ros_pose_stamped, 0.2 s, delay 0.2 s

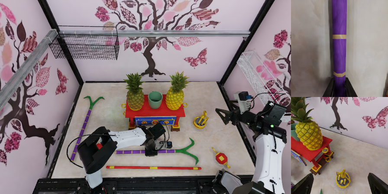R 295 -324 300, 80 49 -34, 52 -85 0, 91. L 183 9 15, 0 -25 -97, -100 -1 1, 17. Camera -118 65 880, 63 -1 -77, -1 -100 0
right_pose: {position: {x: 0.2951, y: -0.3238, z: 0.3001}, orientation: {x: -0.788, y: -0.220, z: -0.553, w: 0.156}}
right_gripper: {position: 0.0913}
left_pose: {position: {x: 0.1829, y: 0.0089, z: 0.0148}, orientation: {x: 0.704, y: -0.699, z: 0.087, w: 0.091}}
left_gripper: {position: 0.0165}

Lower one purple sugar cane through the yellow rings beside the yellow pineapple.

right_pose: {position: {x: 0.2830, y: -0.2979, z: 0.3173}, orientation: {x: -0.767, y: -0.224, z: -0.572, w: 0.187}}
right_gripper: {position: 0.0834}
left_pose: {position: {x: 0.1826, y: 0.0093, z: 0.0447}, orientation: {x: 0.707, y: -0.695, z: 0.087, w: 0.093}}
left_gripper: {position: 0.0000}
